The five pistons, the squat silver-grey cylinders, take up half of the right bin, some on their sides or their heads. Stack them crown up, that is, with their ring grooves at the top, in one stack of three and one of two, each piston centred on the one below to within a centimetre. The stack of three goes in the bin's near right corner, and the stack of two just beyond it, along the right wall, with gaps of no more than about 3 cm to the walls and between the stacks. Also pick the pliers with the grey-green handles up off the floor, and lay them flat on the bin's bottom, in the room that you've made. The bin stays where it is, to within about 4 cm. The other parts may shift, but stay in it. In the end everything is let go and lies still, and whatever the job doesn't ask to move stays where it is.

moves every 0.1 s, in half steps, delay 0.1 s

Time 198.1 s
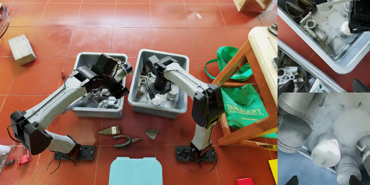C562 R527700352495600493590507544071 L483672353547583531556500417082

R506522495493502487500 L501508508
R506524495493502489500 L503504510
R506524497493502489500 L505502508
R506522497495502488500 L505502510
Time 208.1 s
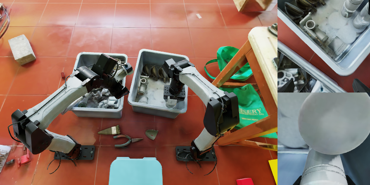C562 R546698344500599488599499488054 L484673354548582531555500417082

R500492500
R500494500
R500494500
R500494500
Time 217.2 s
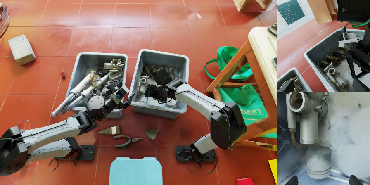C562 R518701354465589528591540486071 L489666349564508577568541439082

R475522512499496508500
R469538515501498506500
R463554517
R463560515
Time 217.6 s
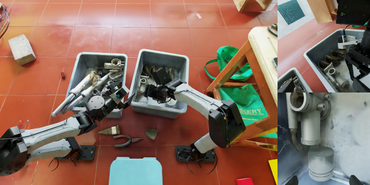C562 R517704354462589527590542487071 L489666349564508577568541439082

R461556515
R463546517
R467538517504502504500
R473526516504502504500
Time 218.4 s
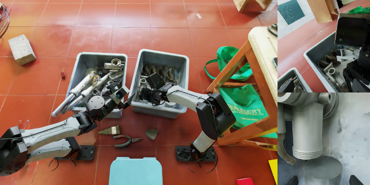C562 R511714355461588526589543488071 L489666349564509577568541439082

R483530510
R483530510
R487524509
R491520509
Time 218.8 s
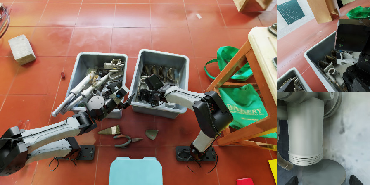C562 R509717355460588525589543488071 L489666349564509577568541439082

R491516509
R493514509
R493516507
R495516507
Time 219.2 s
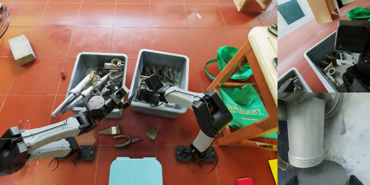C562 R509717356460588526589544488071 L489666349564509577568541439082

R495516507
R495516507
R495516507
R495516507
R495514507
R496508504
R498500504
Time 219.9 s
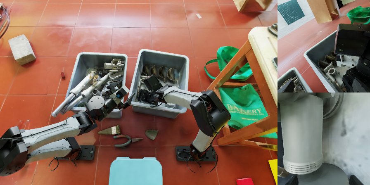C562 R508719356461588526589543487071 L489666349564509577568541439082

R498498504
hold
hold
R500500502500500500460
R500500502500500500460
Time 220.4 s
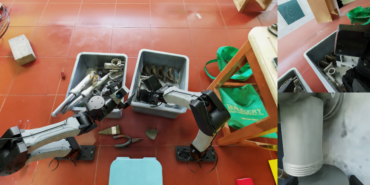C562 R508719356461588526589543487063 L489666349564509577568541439082

R500498502500500500460
R500498502500500500460
R500498502500500500460
R504488502
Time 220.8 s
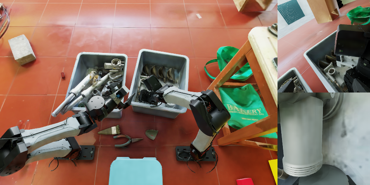C562 R508719356461588526589543487056 L489666349564509577568541439082

R510478501
R522452498 L510500495504500498500
R532426495 L519498492508502495500
R528424498 L518500494508500497500
R522404504505498506490 L524496496512500495500
R521394506505498508490 L530490493517500492500
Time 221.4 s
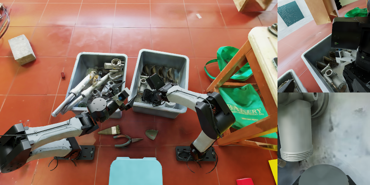C562 R513713355464590525590541484056 L492667348565506576567542439082

R524392504501498508490 L537488491521500490500
R521384506495504512490 L539486490525500488500
R516382505485508517490 L539476490527498486500
R512396499481508518490 L534470493527498484500
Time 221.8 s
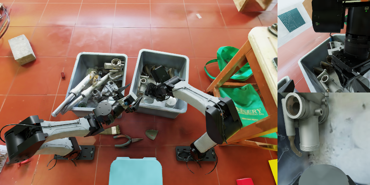C562 R517700358463589525588543480056 L500670345567499575566546441082

R512396495478512520490 L537466493529498483500
R511398491474514520490 L542464496530498481500
R507408489474514518490 L540464496528498481500
R505414492474514518490 L537454507522498482500
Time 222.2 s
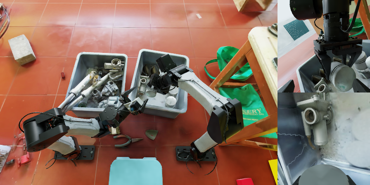C562 R520685361457588521583547470056 L507672344567490573567551446082

R505432488473512516490 L529444513517498482500
R505442488473512516490 L525450516513498485500
R505446488477510516490 L524468516507500491500
R501456488483506514490 L519486512
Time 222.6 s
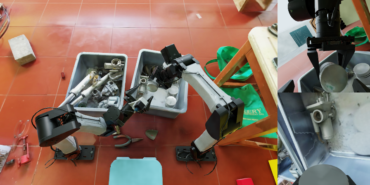C562 R521677361454587516578548459056 L511666345566480572571550450082

R499460488485504513490 L513492509
R497462488487504513490 L510494505
R497460492489504513490 L509498507
R497460494491504513490 L508498505
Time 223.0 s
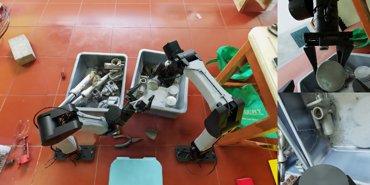C562 R521674361452587513575548454056 L512665345566479572571550450082

R498460496493504511490 L508498505
R498462496493504511490 L508496505
R497464494493502511490 L507496507
R497470494495502510490 L507496507
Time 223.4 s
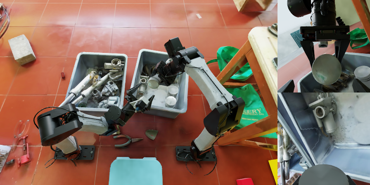C562 R522671362451586512573548452056 L512665345566479572571550450082

R497474492495500510490 L508496505
R495478492497500508490 L508496505
R495478494497500508490 L508496505
R494476497499500508490 L509496507
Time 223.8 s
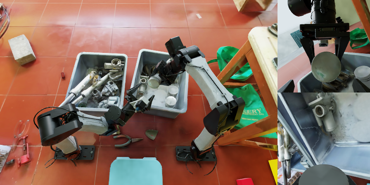C562 R522670361451586511573548451056 L512665345566479572571550450082

R494476497499498508490 L508496505
R494478497499498508490 L508496505
R494478497499498508490 L508496505
R494478497499498508490 L507496507
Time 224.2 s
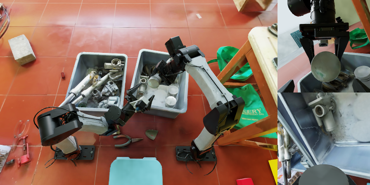C562 R522670361451587510573547450056 L512665345566479572571550450082

R494478497501498510490 L507496507
R494476497501498510490 L507498505
R494478497501498510490 L506500503
R496478496501500508490 L506500503
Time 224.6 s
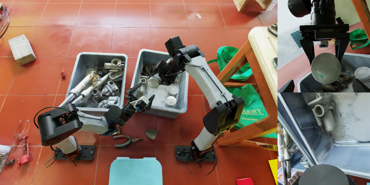C562 R522670361451587510573547450056 L512665346566479572571550450082

R496478496501500508490 L506500503
R496478496501500508490 L506500503
R496478496501498508490 L504498504
R496478496501498508490 L504498502
R496478496501498508490 L504498502
R496478496501500508490 L504498502
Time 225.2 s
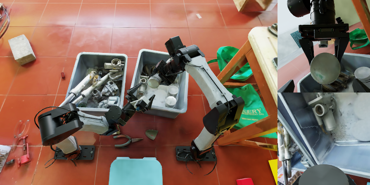C562 R522670361450586510572547450056 L513665346566479572571550450082

R496480496501500508490 L504498504
R498480498501500506490 L504498504
R498480498501500506490 L504500502
R498480498503500506490 L502504502
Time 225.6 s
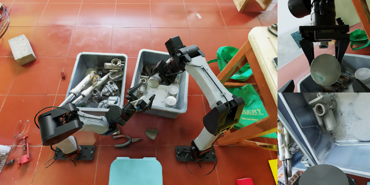C562 R522670361450586510572548450056 L513664346565478572571549450082

R498482498501500506490 L502504502
R498482498501500506490 L502504502
R498482498501498506490 L507502509
R498482496501498506490 L509502515
R498482496501500506490 L520498526
R496482496501500506490 L525498532
R496482496501500506490 L527500532
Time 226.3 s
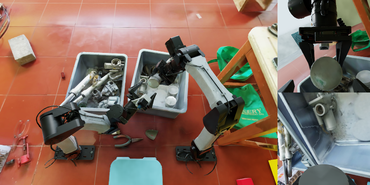C562 R522670361450586510572548450056 L515663349565477573572549451082

R496482498501498506490 L518504521496504504500
R496482496501498506490 L516508517496504504500
R496482496501498506490 L514508517496502504500
R496482496501498506490 L516506519
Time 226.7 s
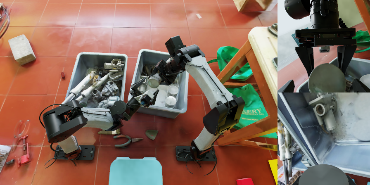C562 R522670361450586510572548450056 L518662351565477572572550451082

R498482496501500506490 L516506519
R496482496501500506490 L514506519
R496482496501498506490 L514506519
R496484496501498506490 L511508515
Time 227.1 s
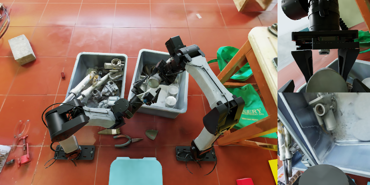C562 R522670361450586510572548450056 L520661354565477572572550451082

R496484496501498506490 L507510509
R496484496501500506490 L505512508496502502500
R496484496501498506490 L503510506
R496484496501498506490 L503508506
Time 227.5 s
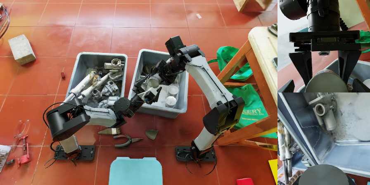C562 R522670361450586510572548450056 L521662354565478572571550451082

R496482496501498506490 L503508506
R496482496501498506490 L503508506
R496482496501498506490 L503508506
R496484496501498506490 L503506506
R496482498501500506490 L503506506
R498486498 L501506506
R498486498 L501506506
R498488498 L500506504
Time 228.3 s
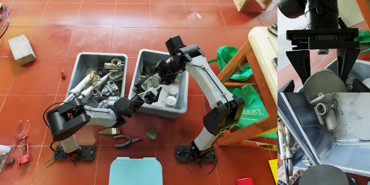C562 R521669361449586510572548450056 L521662354566478572571550451082

R498488498 L500506504
R500488498 L500504504
R498488498 L500506504
R498488498 L500504504
R498488498 L500504504
R498488498 L500504504
R498488498 L500504504
R500488498 L500504504
R500490498 L500504502
R500494498
R500494498
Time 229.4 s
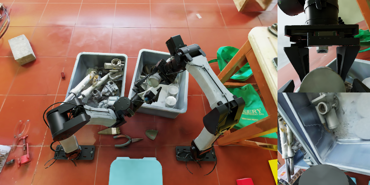C562 R521668361448585510571549450056 L521663355566479572571550450082

R500496498
R500496498
R500496498 L500500500498502500460
R502496498 L500500502498500500460
R500496498 L500500500500500500460
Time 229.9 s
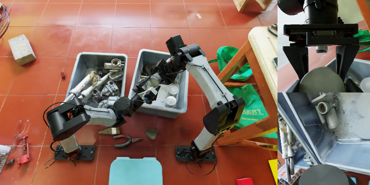C562 R522668361448585509571549449056 L521663355566479572571549450055

R498494498 L500500500500500500460
R498494498 L500500500500500500460
R498494498 L500500500500500500460
R498494498502498502517
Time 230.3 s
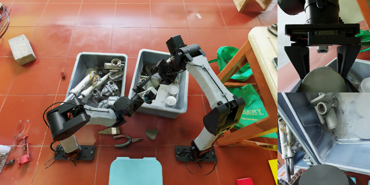C562 R522668361448585509571549449056 L521663355566479572571549450055

R498494498502498502517
R498494498502498502515
L500494498
L498486498
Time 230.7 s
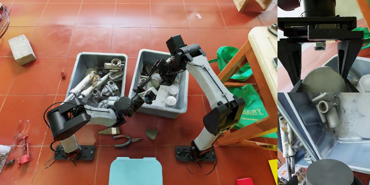C562 R521668361447584509571550450071 L521665355566482573570550449055

L498486496
R510488499 L498486496
R518476496 L498486498
R540456500506496495500 L498486496
R556446503509494491500 L498486496
R552456501507492489500 L498486496
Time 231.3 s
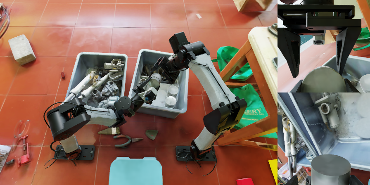C562 R525660362447583514570553452071 L521664355566482573570550449055

R559490511506488481500 L506490495496500498490
R566522524506484475500 L511494493490500501490
R571536536507484471500 L515494493486500501490
R574542548511482469500 L519490490480500504490
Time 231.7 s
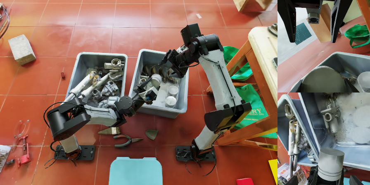C562 R534655366451585519575552459071 L522667356567488573568550446055

R573538552515480469500 L525486486474498504490
R569534550515480471500 L523480484472498502490
R571536554517480470500 L523478484470496503490
R573538556517478470500 L519486484468496505490
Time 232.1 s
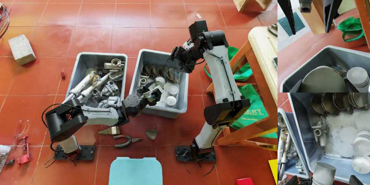C562 R545657373459588525583547469071 L527669354568502573565546439055

R567536556517480470500 L517490486468496507490
R566532560518482472500 L521496484465496509490
R562530561518482474500 L524496482459496512490
R544526548512486481500 L530496479455496514490
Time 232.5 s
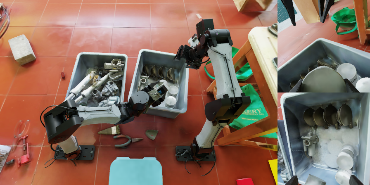C562 R554659380467589530589540480071 L532672353567520572562538432055

R527524534507490485500 L530504477453496516490
R512522521501492490500 L530522477450496521490
R507520515499496492500 L532548475448498525490
R505522514497498494500 L532564471444498529490
